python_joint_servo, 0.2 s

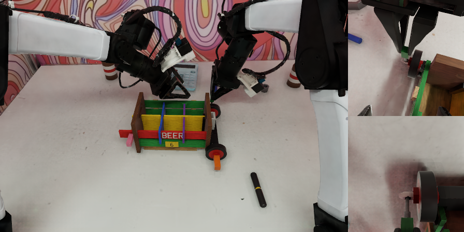R joints 15 124 106 -65 -19 109, 417 -140 76, 1 33 -94, -100 5 0, 10. L joints -32 115 86 -19 33 33, 393 -45 122, 18 -76 -63, -97 -23 0, 59. Camera -127 -34 495, 74 2 -68, 0 -100 -3
right.servo_j([0.258, 2.168, 1.851, -1.141, -0.327, 1.899])
right.gripper.move(0.010)
left.servo_j([-0.555, 2.013, 1.506, -0.336, 0.575, 0.568])
left.gripper.move(0.059)

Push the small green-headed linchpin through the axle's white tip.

right.servo_j([0.260, 2.165, 1.840, -1.131, -0.321, 1.895])
right.gripper.move(0.000)
left.gripper.move(0.060)
